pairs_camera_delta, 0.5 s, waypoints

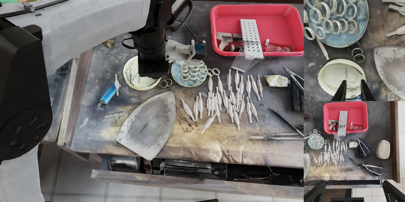R 321 -76 301, 7 -5 100, 100 7 -6, 95. L 10 -74 578, 9 35 93, 3 93 -35, 24. Camera 551, -4 -42 -91

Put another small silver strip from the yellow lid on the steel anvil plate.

R: position x=+0 y=+0 z=+0 | L: position x=-8 y=-16 z=+16 rotation rx=-0.2 ry=+0.2 rz=+0.5
